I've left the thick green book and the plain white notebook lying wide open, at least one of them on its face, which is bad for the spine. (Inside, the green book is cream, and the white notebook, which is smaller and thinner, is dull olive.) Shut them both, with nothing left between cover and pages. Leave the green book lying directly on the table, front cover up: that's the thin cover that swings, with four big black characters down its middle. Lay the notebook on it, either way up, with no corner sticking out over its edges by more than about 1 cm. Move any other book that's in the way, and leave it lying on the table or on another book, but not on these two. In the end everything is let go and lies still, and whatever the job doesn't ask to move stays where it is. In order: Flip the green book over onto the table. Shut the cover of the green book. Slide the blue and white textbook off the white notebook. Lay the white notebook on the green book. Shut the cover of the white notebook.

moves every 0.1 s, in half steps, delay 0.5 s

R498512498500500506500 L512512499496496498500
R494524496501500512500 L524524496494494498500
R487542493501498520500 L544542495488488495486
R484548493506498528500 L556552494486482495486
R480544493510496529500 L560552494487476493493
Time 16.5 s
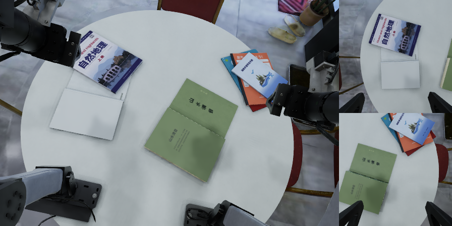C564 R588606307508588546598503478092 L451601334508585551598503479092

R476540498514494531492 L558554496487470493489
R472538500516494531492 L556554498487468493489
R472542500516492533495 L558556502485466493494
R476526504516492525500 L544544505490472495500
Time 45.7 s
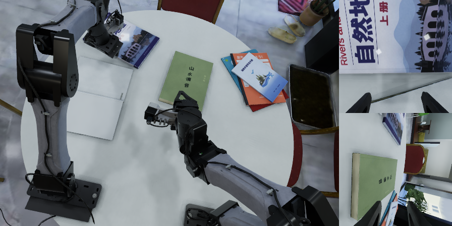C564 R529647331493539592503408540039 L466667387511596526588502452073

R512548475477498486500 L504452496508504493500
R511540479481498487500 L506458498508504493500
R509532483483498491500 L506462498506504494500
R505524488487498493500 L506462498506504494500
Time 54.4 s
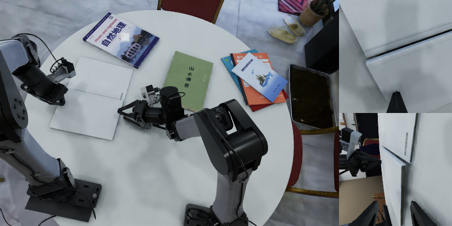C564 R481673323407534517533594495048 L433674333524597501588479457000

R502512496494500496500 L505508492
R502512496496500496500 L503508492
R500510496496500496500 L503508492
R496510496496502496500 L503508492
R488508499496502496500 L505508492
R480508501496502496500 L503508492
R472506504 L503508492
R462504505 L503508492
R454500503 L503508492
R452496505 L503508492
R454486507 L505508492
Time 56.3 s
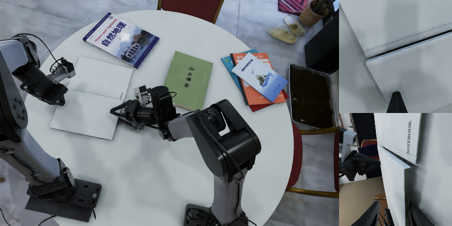C564 R475674323409537517535593488038 L433674333524597501588479457000

R455416511533488520491 L501494492
R455414511535486520484 L489474491496502500514
R457414511535486520485 L477454489496502500507
R461414511535488518486 L459436485496502500514
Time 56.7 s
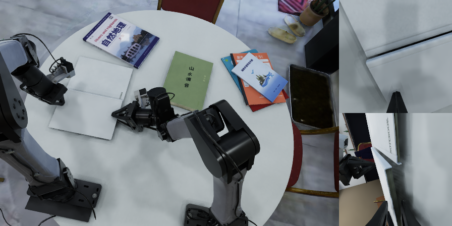C564 R475676322410540517538591483017 L433674333524597501588478457000

R471416510533488514487 L437424486496500502508
R475420510529490512488 L441428488498502504507
R477412510535490512488 L441430484498504504514
R478406507541488509490 L446436478494506504514
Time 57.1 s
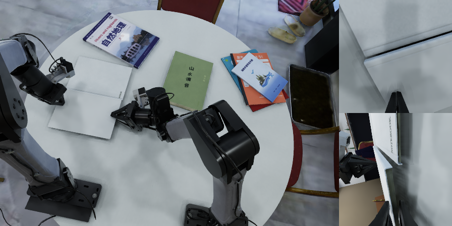C564 R473674322409538517536593489014 L433673333526597500587477457009

R480404507543488509490 L446438478494506504508
R482406507541488509490 L455446481494506504500
R486402505549488507490 L456448479494506502509
R490392505563486506490 L450446477492506503509
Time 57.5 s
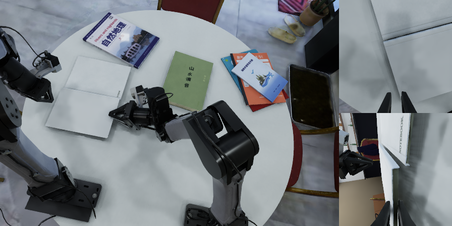C564 R472673322408536518536593495012 L424666332526596502588477459019

R490390505565486506491 L457452481494504504506
R490396507561486506491 L473462482494504504500
R489410509551490507491 L491472481492506503500
R489422509543492507491 L495476486494504502500
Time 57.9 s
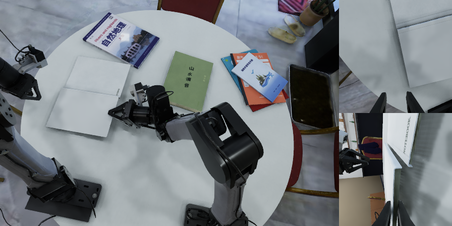C564 R472669322408535518536593502011 L416659331526596502588477458034

R487426511539494507492 L493476490494504504500
R487428511535494508492 L493478492496502506500
R487428511535494508492 L491478493496502506500
R487428511533496508492 L492478495496502506500
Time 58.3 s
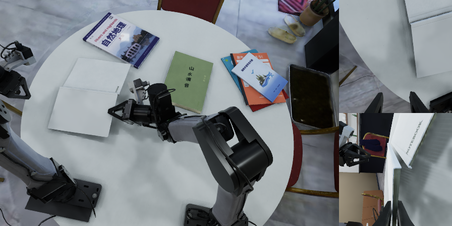C564 R472664321408534518537591517010 L411656329527596502588476458039

R489434511531496508492 L494480494
R491446513525498508492 L496486494
R495464514516500507493 L500494494
R497476514510502505493 L500494498
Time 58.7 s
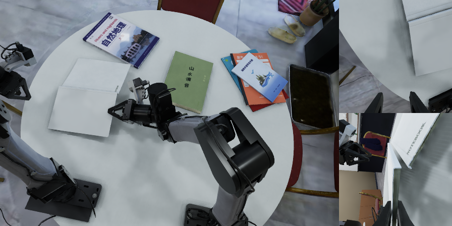C564 R472663321408534518537591520009 L411656329527596500587476457039

R497476514508502505493 L500496502
R495476514508502505493 L500496502
R495478512508502505493 L500496504
R495478510506500506493 L500496504
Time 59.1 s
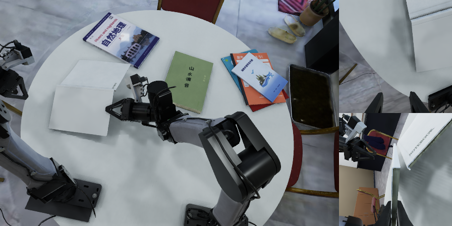C564 R471658321407531518535589529008 L410654328525597498587476457039

R495478510506502506493 L500496504
R495480508506500506493 L500496502
R496484506504500506493 L500496502
R496486504 L500496502
R496488500 L500496502
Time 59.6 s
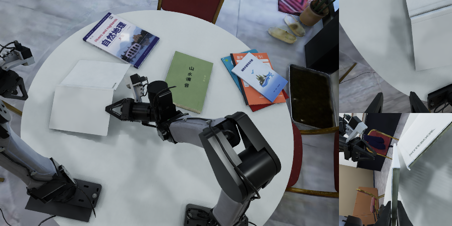C564 R471657321407531518535589530008 L410654328525597498587476457039

R496490500 L500496502
R498492498
R498496496
R500498496
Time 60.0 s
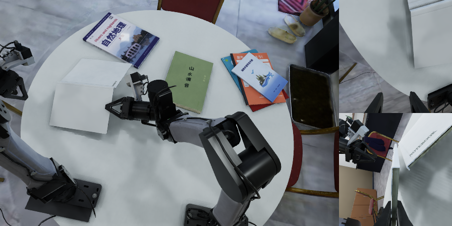C564 R471656322407530520535588532008 L410654328525597498587476457039

R500500496
R500500494
R500500494
R500502496
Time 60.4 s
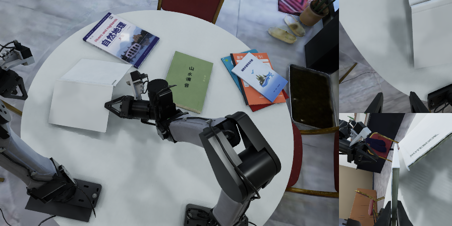C564 R471655323406528521534588533008 L410653328525597498587477457039

hold
hold
hold
hold
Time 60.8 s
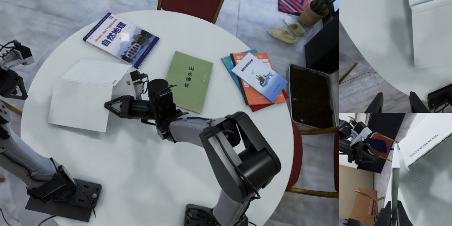C564 R470655323406528520533588533008 L410653328525597498587477457039

hold
R502490500502502494493
R504476500505502490493
R508442499512504477493
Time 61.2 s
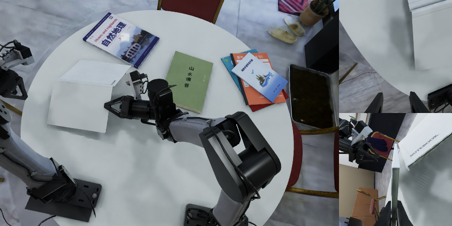C564 R470655322406527519533589533008 L410653328525597498587477457039

R510412501522506464493
R518398503529508456493
R526408498533508448493
R540444493528508440493
R552476493524510434493
R562498496522510432493
R570500497524510432493
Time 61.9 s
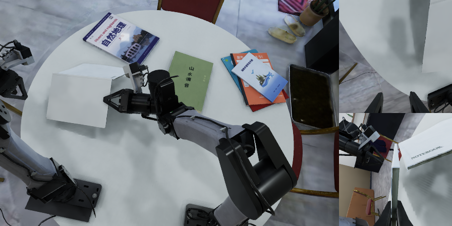C564 R471642324408531523538584539008 L410653328525597498587477457039

R576498499528508434493
R580492503534508438493
R587494506536506439493
R593498512536506439493
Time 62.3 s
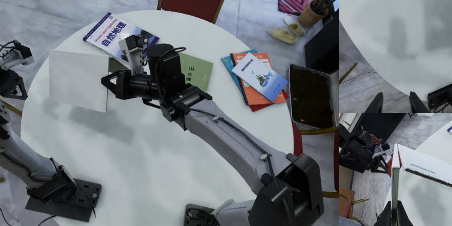C564 R475622326416543534554565553008 L410653328525597498587477457039

R598502520536506439493
R604504525538508439493
R606508529540510439493
R606508527540508439493
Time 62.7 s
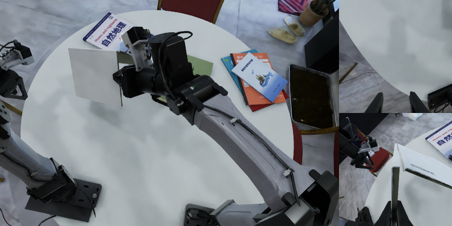C564 R483618327429555543568541560008 L410653328525597499587477457039

R606518525538508439493
R608536523534510436493
R604552525532510436493
R598550530534510436493
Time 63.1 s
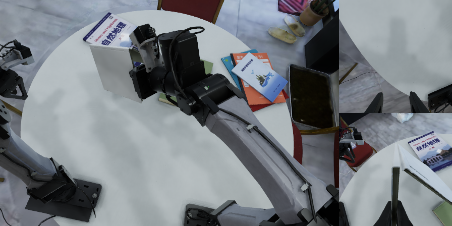C564 R495616331442560555575514564008 L410653328525597499587477457039

R592544534536510437493
R589536536538512439493
R585534538540512439493
R583536539540514439493
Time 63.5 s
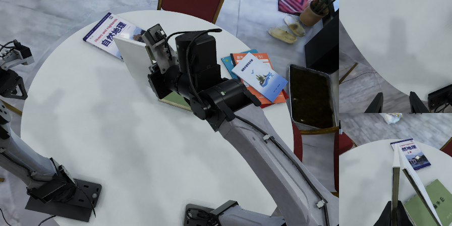C564 R507616334456561566576486564008 L410653328525597499587477457039

R579542537538516437493
R577546535538518437493
R572550533538518437493
R568556534536520435493
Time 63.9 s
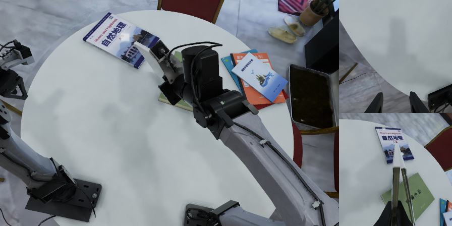C564 R518624337471560575569459559008 L410653328525597499587477457039

R562566534532522436494
R556576532530522434493
R550580525528522436493
R543572519526522440494
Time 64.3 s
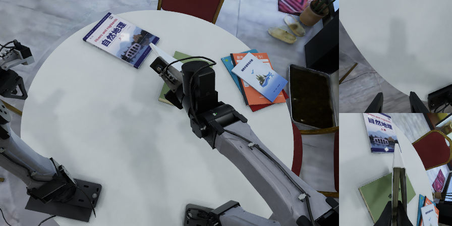C564 R526632341486553584557435551008 L410653328525597499587477457039

R537554510523520450494
R532548502517520457494
R530542494514520463494
R526540492512520465494
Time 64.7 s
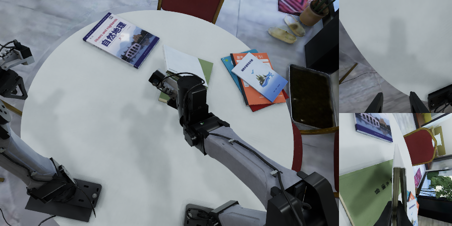C564 R531642345500545589541418541008 L410653328525597499587477457039

R525538488510518469494
R527536484508518473494
R529532482504518476494
R527532480503518478494
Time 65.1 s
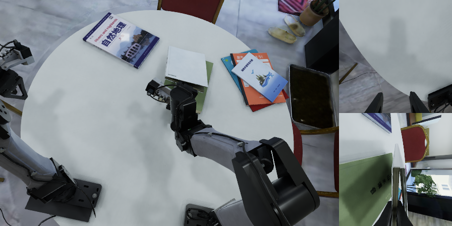C564 R533651349511534593523408531008 L410653328525597499587477457039

R525534480503518478494
R525540478501516478494
R525544478499516478494
R526536476497516480494
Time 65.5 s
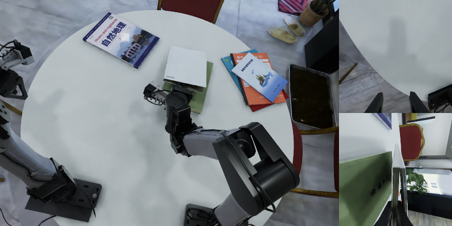C564 R532654350515528595515404525008 L410653328525597499587477457039

R526530476497516484494
R526526476497514486494
R526528476495514486494
R526532476493514486494
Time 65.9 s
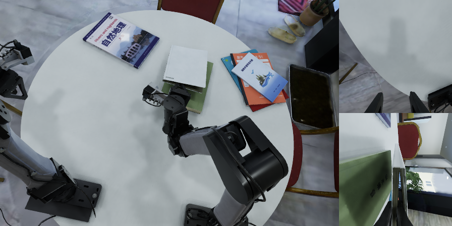C564 R532656351518524595511403522008 L410653328525597499587477457039

R526536474491514487494
R525532478491514489494
R519520485495512490494
R514506493500508494494
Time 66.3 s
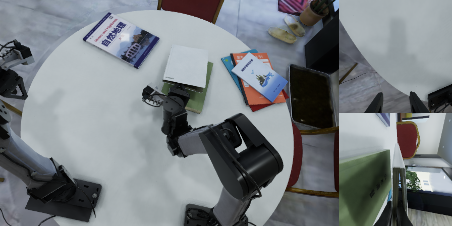C564 R532655351518521596510402520008 L410653328525597499587477457039

R510500495
R506500498
hold
hold
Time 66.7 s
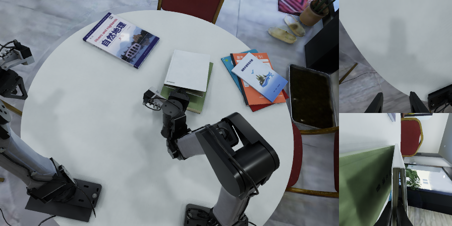C564 R534659348523524594506403523008 L410653328525597499587477457039

hold
hold
hold
R498502500498500502504
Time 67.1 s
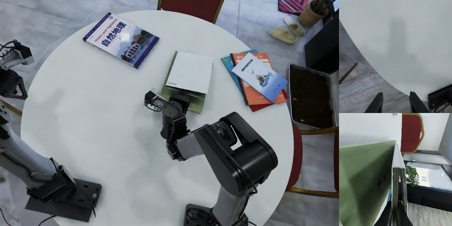C564 R535660347526523594505403523008 L410653328525597499587477457039

R498504500
R498506498498500502507
R498510496
R498510496494500502514
R498512496490500503500
R498516496484500505505
R498522496478498505500
R496528498472498508500
R494528500471498510500
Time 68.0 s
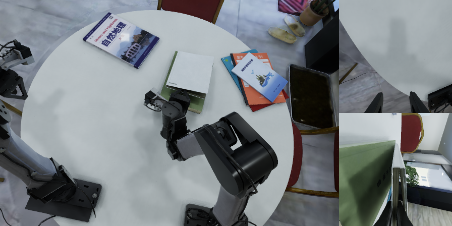C564 R535659347526523594505403522012 L410653328525597499587477457039

R490530501469496512500
R492532499467496512500
R493530490471498510504
R493524484472498508500
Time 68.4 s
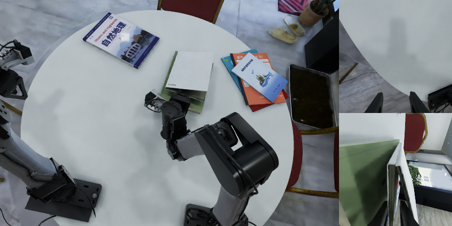C564 R536662346526528592506404528018 L410653328525597499587477457039

R492516476480500507500
R488506471484498507500
R485496463488500507500
R483496451488498505500
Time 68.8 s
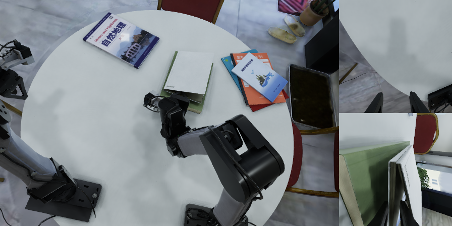C564 R535666346524539589509408538019 L410653328525597499587477457039

R488486443486500501500
R498480440482502499500
R509466449478504495515
R515456455476504494515
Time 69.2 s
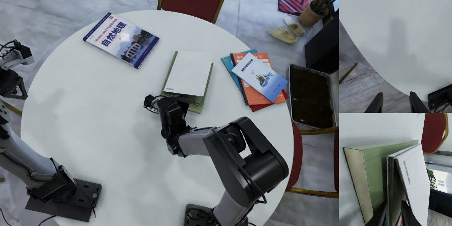C564 R535668344524544587512410542021 L410653328525597499587477457039

R516450463473504492524
R510440469474502494516
R508440471474502494526
R510446467472502494518
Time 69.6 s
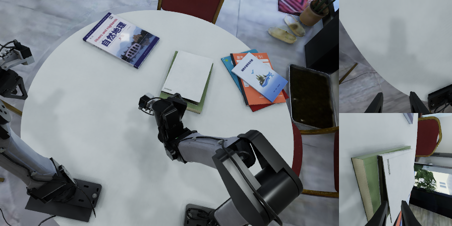C564 R530659339520543588516410541028 L410653328525597499587477457039

R512454465471500492526
R512456463471500492517
R510470463473498492515
R508480465476498494507
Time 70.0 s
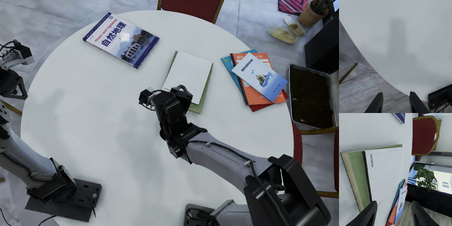C564 R530648338520545587517411542056 L410653328525597499587477457039

R508498467478498493500
R508506469480498495500
R506508474482498497500
R504504476484498499500
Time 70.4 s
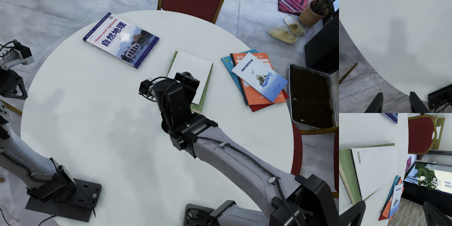C564 R530637337521548585518413545087 L410653328525597499587477457039

R503500478486498499500
R503500478488498499500
R503502480488498499500
R505510480488498497500
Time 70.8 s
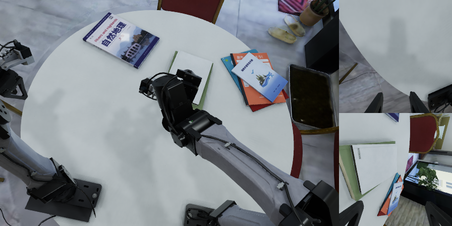C564 R531635336523552583516414549092 L410653328525597499587477457039

R505516484488498495500
R505518488490498495500
R505512492492498495500
R504506496
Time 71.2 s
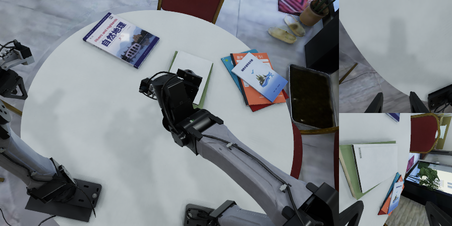C564 R531633335522553582517415550092 L410653328525597499587477457039

R504502498
hold
hold
hold
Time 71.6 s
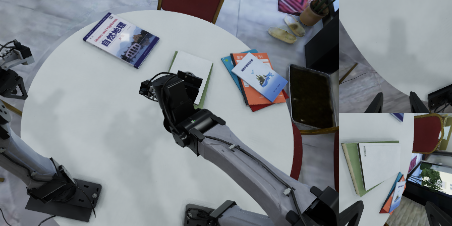C564 R531635333521556580516417554092 L410653328525597499587477457039

hold
hold
hold
hold
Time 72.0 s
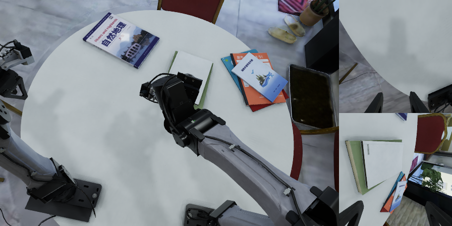C564 R531635333522557579515418555092 L410653328525597499587477457039

hold
hold
hold
hold
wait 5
